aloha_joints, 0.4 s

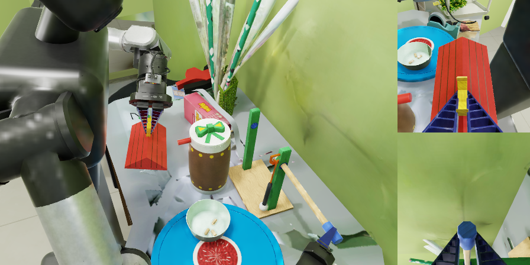R joints -22 -35 -8 -54 -133 58 -107, 531 -298 212, 83 55 0, 0 0 -100, 22. L joints 5 62 -4 -135 -68 -68 -30, 156 83 253, -18 -87 -46, -98 12 15, 12. Camera 169 -611 851, 14 73 -67, 98 -19 0
[0.094, 1.080, -0.073, -2.363, -1.183, -1.193, -0.517, 0.12, -0.389, -0.612, -0.139, -0.949, -2.328, 1.016, -1.871, 0.21]

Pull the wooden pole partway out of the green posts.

[0.048, 1.026, -0.423, -2.241, -1.552, -0.952, -0.473, 0.00, -0.389, -0.612, -0.139, -0.949, -2.328, 1.016, -1.871, 0.00]
